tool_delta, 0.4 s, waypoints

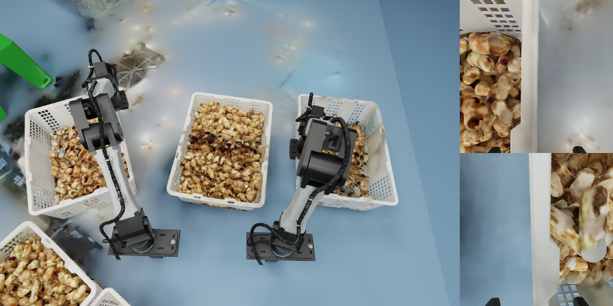R 289 882 480, 11 99 12, 99 -10 -12, 48. L -441 879 696, -24 91 33, 91 10 40, 47. Camera 1075, 2 87 49, 100 -2 0

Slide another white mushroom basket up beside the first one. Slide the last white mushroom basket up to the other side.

R504507494498503500501 L502497506501500499501
